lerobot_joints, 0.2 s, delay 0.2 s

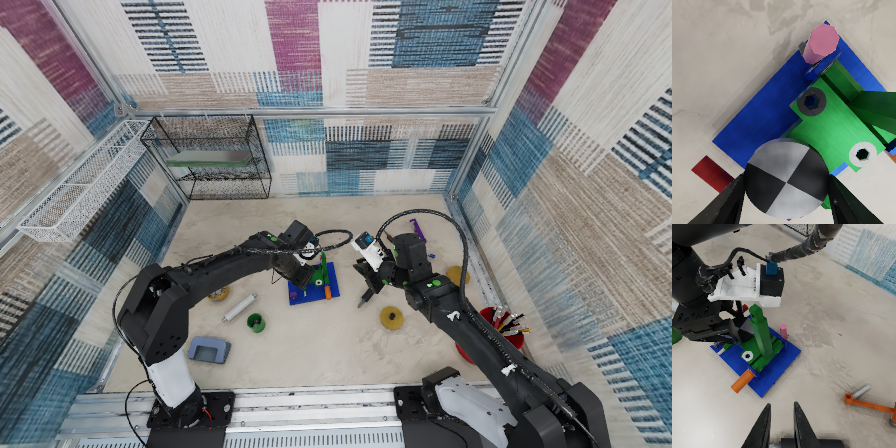R joints 19 65 43 -15 -25 -17, 299 -124 184, 54 64 -55, 76 -65 -1, 15. L joints -38 109 82 -47 -1 -2, 327 48 71, 20 -15 -97, -58 -81 1, 59. Camera -45 -60 794, 62 -1 -78, -3 -100 -1
{"right_j1.pos": 18.9, "right_j2.pos": 64.7, "right_j3.pos": 43.2, "right_j4.pos": -15.0, "right_j5.pos": -25.1, "right_j6.pos": -17.1, "right_grip.pos": 17, "left_j1.pos": -38.2, "left_j2.pos": 108.6, "left_j3.pos": 81.6, "left_j4.pos": -47.4, "left_j5.pos": -0.8, "left_j6.pos": -2.4, "left_grip.pos": 65}

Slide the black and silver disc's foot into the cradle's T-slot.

{"right_j1.pos": 18.9, "right_j2.pos": 64.7, "right_j3.pos": 43.2, "right_j4.pos": -15.0, "right_j5.pos": -25.1, "right_j6.pos": -17.1, "right_grip.pos": 18, "left_j1.pos": -39.4, "left_j2.pos": 110.0, "left_j3.pos": 83.3, "left_j4.pos": -47.3, "left_j5.pos": -1.2, "left_j6.pos": -3.0, "left_grip.pos": 20}
